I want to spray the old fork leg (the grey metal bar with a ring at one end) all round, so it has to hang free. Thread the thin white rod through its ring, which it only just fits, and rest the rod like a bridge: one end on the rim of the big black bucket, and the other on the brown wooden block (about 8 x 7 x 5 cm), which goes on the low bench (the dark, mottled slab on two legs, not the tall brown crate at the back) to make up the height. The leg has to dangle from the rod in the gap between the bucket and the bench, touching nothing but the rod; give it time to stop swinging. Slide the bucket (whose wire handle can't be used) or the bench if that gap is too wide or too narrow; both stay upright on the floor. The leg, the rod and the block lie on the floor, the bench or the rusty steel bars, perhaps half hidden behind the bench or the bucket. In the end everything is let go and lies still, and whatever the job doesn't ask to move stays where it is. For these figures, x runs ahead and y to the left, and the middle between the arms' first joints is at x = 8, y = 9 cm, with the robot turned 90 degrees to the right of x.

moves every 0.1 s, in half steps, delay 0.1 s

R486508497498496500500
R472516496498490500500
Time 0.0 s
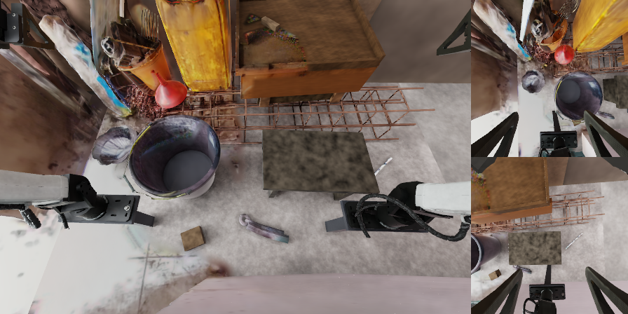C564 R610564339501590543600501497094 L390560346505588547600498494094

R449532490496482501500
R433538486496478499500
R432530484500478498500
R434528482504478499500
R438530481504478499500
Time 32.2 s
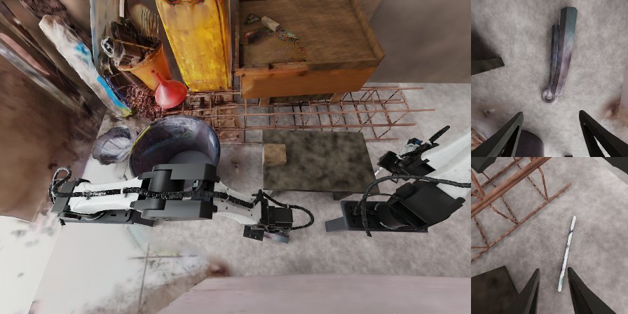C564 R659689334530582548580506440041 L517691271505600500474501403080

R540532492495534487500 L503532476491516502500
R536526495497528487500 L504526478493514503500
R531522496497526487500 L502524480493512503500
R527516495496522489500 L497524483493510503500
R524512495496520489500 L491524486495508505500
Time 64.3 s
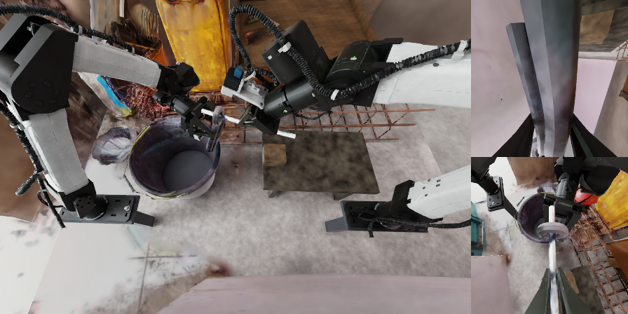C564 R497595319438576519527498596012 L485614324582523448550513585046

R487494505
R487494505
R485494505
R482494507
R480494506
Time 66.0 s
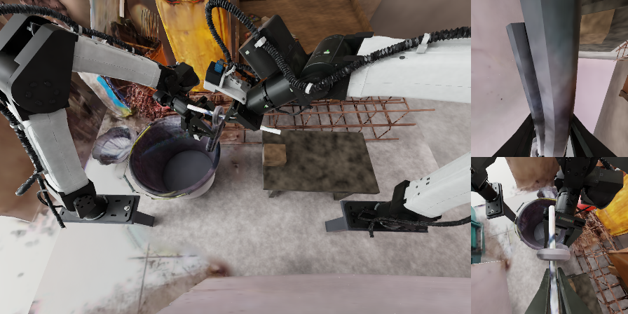C564 R489594322438576519527498596012 L485614324582523448550513585046

R500496500
R500496500
R500496500
hold
hold
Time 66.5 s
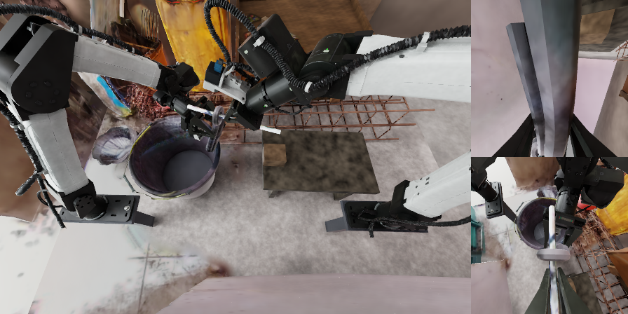C564 R489594322439576519527498596012 L485614324582523448550513585046

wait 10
L500502500502500500540
L500500500502500500540
R498494502 L500502500502500502527
R489482506505500507490
R482472509505500513490 L500504502
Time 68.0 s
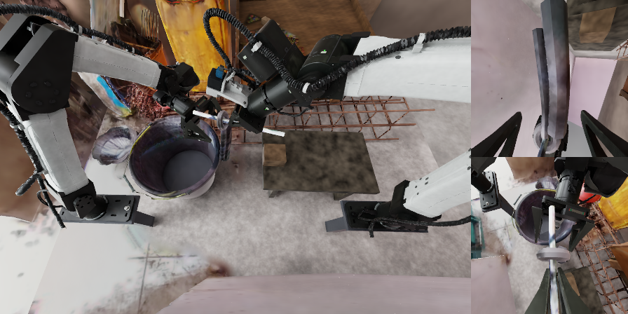C564 R492598320444581517528498596012 L485613324582522448550513585085

R480470510507500514490 L500504502
R480470510507500514490 L500504502
R480472508505500513490
R484476507504500511490 L488500510
R489480504504500509490 L474496519
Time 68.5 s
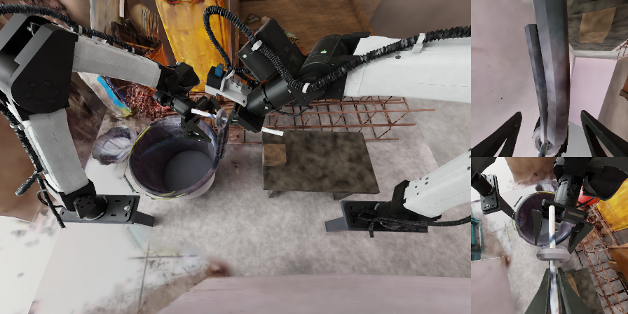C564 R490597321441579519528498596012 L485613324582522448551513585085

R491482502503498507490 L452490533502496502500
R496486501 L434492544499492504500
R498488500 L427504538494492507500
R500492500 L426504534494490507500
R504494501500496502490 L428500530497488505500
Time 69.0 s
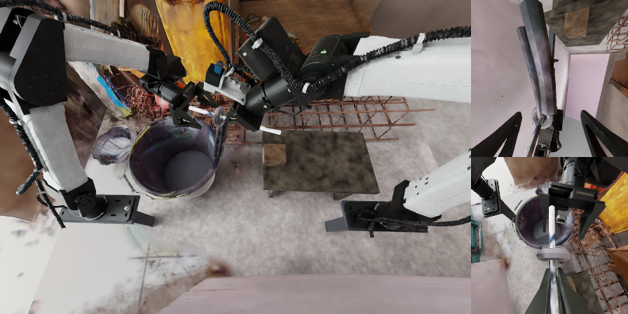C564 R489596322440578520528497596012 L476608335586523455545505589085

R505496503500494500490 L425492536501484504500
R506496501500494500490 L448496524499488504500
R511500504500490500490 L448488526504486503500
R519504508500486498490 L443478527508482502500
R522508513500484498490 L441474527508480500500
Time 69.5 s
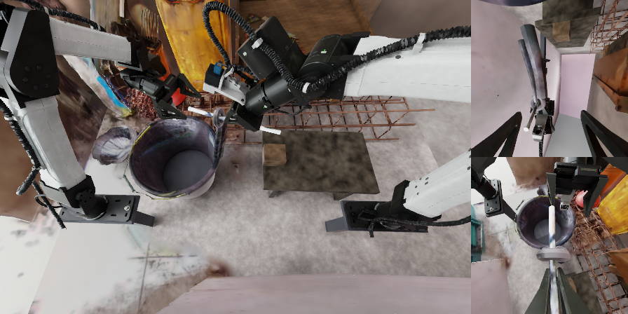C564 R489595321439577517525498597012 L465607343591523466535502594085

R535518519499478494490 L442474523508480500500
R545528521498472491490 L452482517506484501500
R551546519496468489490 L473494505504492503500
R554564513493466486490 L484500497
R549592500489466483490 L491502492
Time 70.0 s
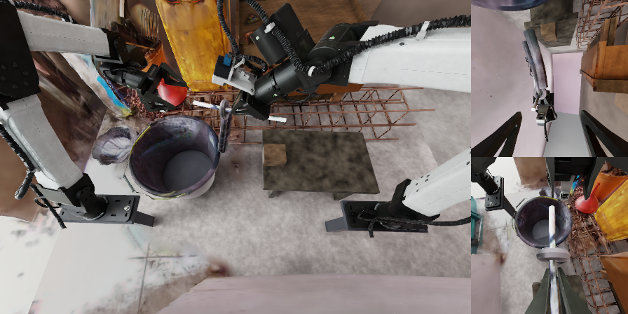C564 R494595329436575515515493599012 L457603348594523477525497597085

R543618488486468481490 L494502491
R533644476484474480490 L494502491
R528658471481480482490 L494502491
R522634472482484486490 L493502493
R517624477484488491490 L495500497
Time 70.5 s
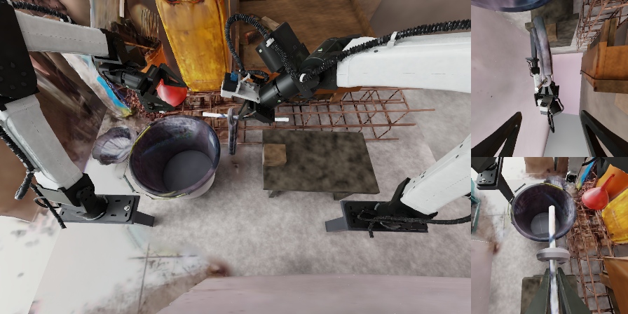C564 R498611330440580507504494600012 L457603347594524476525497597085

R512616480487490495490 L496502499
R512608482488492498490
R517616479487494495490
R519614475485494493490
R522608474483494492490
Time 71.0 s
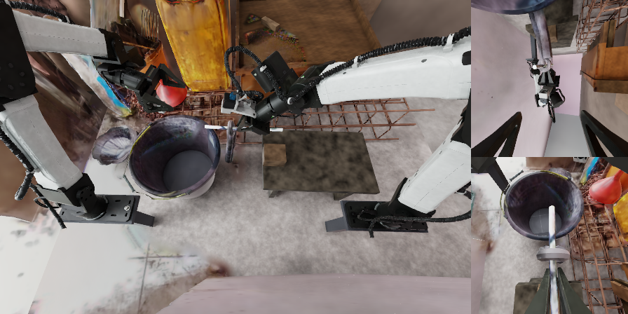C564 R496623331438578508502492600012 L456603347594525477525497597085

R522592472483494492490
R524584470483494492490
R525578468483494492490
R525578468483494492490
R530580465482494490490
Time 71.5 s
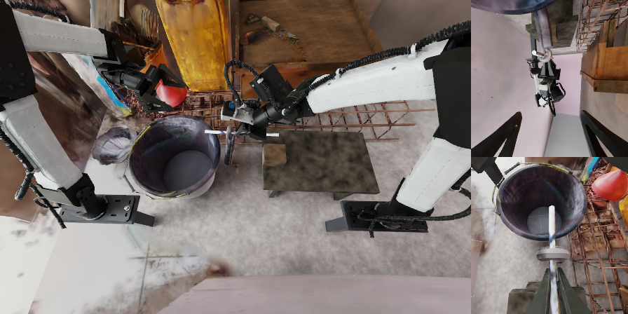C564 R495630332437578509502491600012 L456603347594525477525497597085

R532580464482494490490
R532574462480494488490
R532574462480494488490
R532574462480494488490
R532574462482494490490
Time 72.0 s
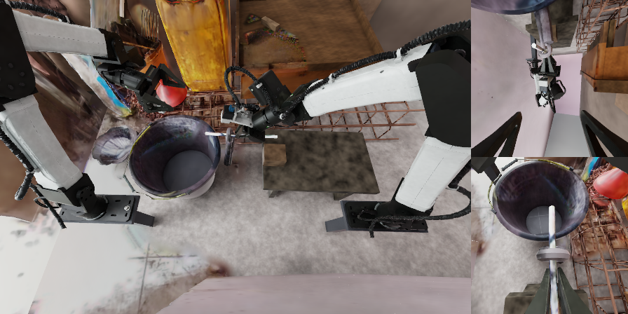C564 R495633332437578508502491600012 L456603347594525477525497597085

R533570460482494490490
R535566460480494488490
R535562460480494488490
R533560460480494488490
R533558460480494488490
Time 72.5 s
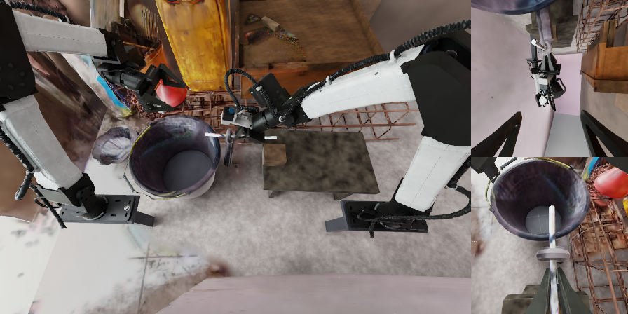C564 R495635332437577509502491600012 L456603347594525477525497597085

R533558460480494488490
R532554462482494488490
R528542471486496491490
R518522483491498494490
R509504494495498497490
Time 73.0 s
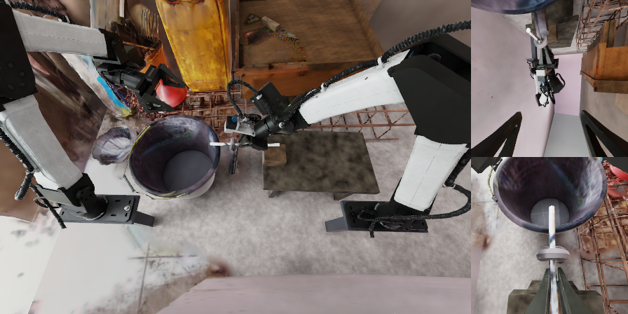C564 R498642327441580501500498600012 L456603347594525477525497597085

R504496501
R504498501
hold
hold
R498494502
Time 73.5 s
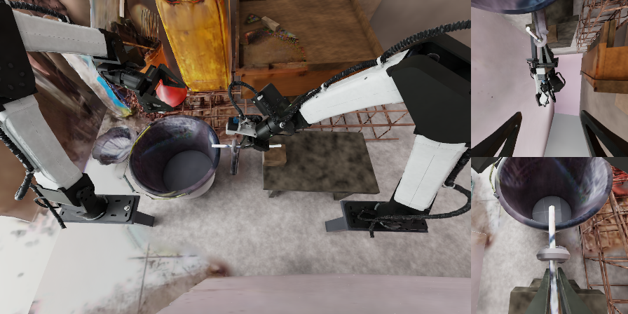C564 R499643327441581500499500600012 L456603347594525477525497597085

R495494503
R495492505
R493492505
R493492505
R495494503
